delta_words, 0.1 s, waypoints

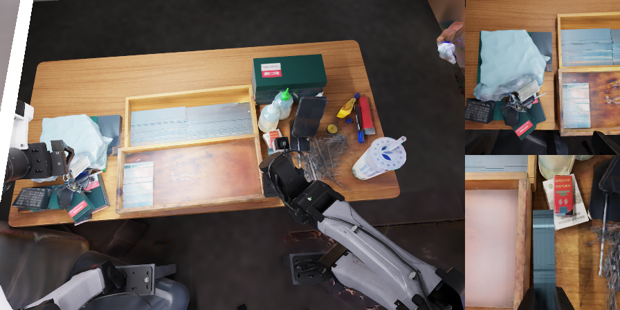R 113 747 207, -8 84 53, 99 3 12, 19. L -400 554 197, -3 87 49, 100 0 7, 92. Camera 857, -1 94 33, 100 1 0

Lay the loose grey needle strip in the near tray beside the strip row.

R left 143 tipnear 4 cw 1 tipleft 3 close 19 L right 0
